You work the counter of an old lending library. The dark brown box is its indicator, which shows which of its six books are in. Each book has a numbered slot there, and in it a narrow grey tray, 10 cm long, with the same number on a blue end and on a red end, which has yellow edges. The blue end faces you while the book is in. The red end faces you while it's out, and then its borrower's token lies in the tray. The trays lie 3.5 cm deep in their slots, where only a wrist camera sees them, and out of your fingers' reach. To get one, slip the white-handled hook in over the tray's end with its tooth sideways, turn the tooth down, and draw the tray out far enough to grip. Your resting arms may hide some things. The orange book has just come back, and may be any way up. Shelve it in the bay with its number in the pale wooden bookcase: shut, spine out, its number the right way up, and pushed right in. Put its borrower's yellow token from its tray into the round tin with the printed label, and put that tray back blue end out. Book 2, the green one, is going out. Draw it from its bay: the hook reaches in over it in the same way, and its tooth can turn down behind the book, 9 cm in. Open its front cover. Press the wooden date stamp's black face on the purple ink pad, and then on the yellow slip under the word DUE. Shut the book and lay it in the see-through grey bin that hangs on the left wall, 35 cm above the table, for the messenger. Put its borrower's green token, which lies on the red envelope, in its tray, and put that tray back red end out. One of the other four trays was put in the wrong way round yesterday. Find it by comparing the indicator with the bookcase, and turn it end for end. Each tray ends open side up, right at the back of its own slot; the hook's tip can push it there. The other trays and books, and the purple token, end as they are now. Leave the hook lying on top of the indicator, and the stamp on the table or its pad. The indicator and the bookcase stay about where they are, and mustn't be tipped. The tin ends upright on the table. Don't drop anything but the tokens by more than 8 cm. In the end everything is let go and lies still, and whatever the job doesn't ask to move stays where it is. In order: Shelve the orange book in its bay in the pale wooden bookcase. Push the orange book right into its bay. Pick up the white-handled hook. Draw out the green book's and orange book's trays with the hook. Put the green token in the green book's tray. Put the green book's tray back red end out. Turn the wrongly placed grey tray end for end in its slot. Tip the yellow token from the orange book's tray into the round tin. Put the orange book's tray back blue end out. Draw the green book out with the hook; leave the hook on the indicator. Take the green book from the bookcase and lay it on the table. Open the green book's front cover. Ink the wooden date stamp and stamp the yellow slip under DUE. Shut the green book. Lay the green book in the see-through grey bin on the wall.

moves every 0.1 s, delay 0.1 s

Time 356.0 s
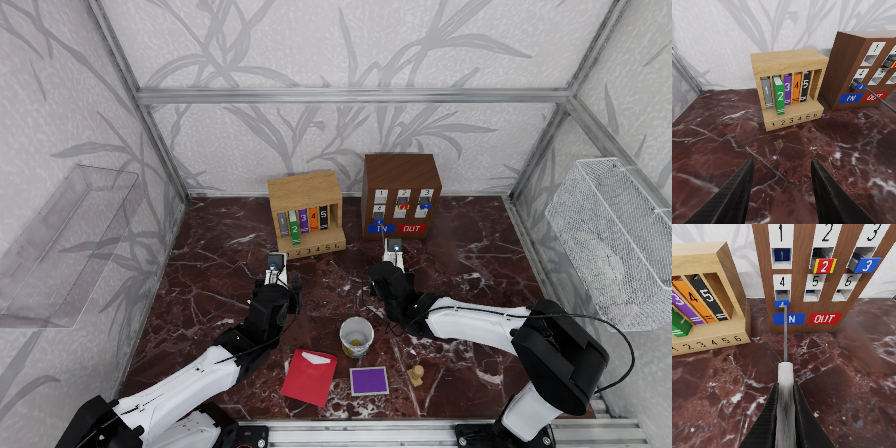C549 R531687381499546589600501500016 L468676366507535594600500492057

R499503504
R499503502
R499502501
hold
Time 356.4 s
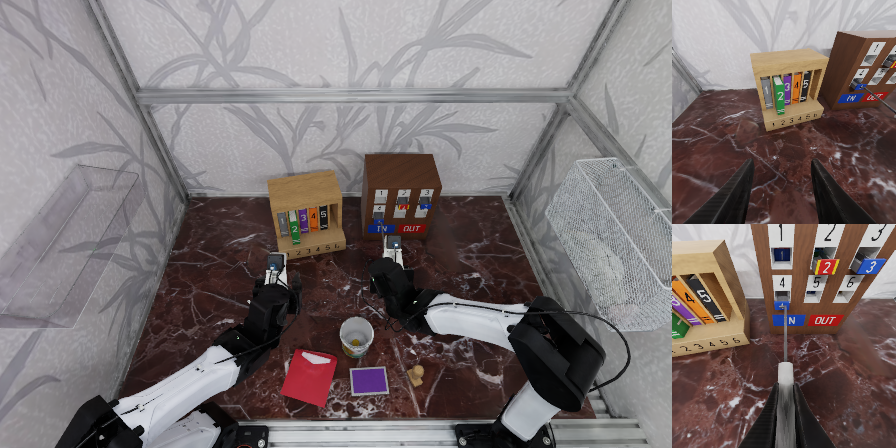C549 R531687382499547588600500501015 L468676366507535594600500492057

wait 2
R499501503
R499501506
R499501506
R500501507501500499490
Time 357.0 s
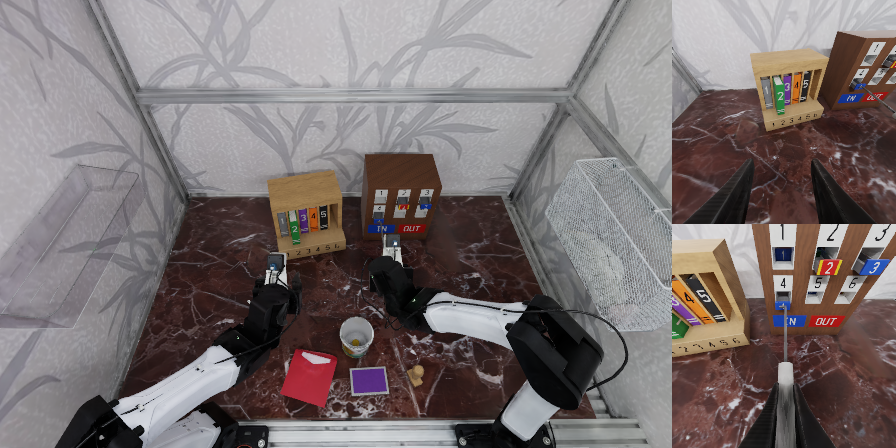C549 R531688383499547588600500501015 L468676366507535594600500492057

R499500507
R499499509
R498497510503500501490
R497496511504500501490
